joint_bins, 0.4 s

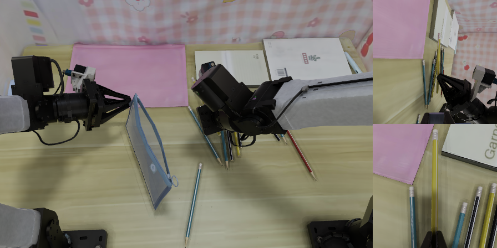R joints 52 102 56 -13 20 29, 294 -24 46, 56 18 -81, 30 -95 0, 6. L joints 3 86 32 2 62 -43, 297 179 100, 34 -86 -38, 15 -34 93, 16. Camera -52 59 596, 50 -3 -87, -4 -100 1

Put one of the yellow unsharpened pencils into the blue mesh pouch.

143 105 173 39 95 152 0 128 128 128 128 128 128 0
